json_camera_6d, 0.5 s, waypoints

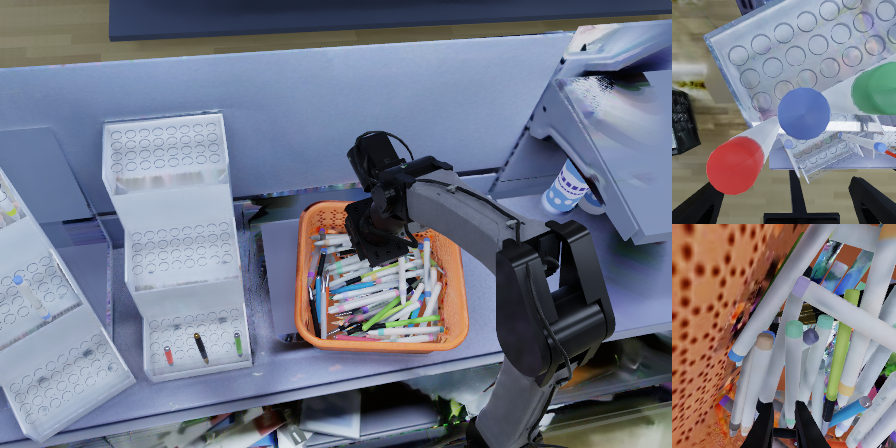R 43 40 952, -22 36 90, 39 88 -26, 17. L -467 60 608, -16 10 98, 98 -13 17, 92. Camera 893, 9 -52 -85
{"right": {"position": [0.043, 0.040, 0.952], "rotation": [0.893, -0.296, 0.338, 0.391, 0.884, -0.258], "gripper": 0.017}, "left": {"position": [-0.467, 0.060, 0.608], "rotation": [-0.142, -0.987, 0.079, 0.977, -0.127, 0.170], "gripper": 0.092}}

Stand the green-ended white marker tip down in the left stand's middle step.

{"right": {"position": [0.042, 0.052, 0.967], "rotation": [0.895, -0.298, 0.331, 0.400, 0.865, -0.304], "gripper": 0.016}, "left": {"position": [-0.466, 0.060, 0.608], "rotation": [-0.142, -0.987, 0.079, 0.977, -0.127, 0.170], "gripper": 0.092}}
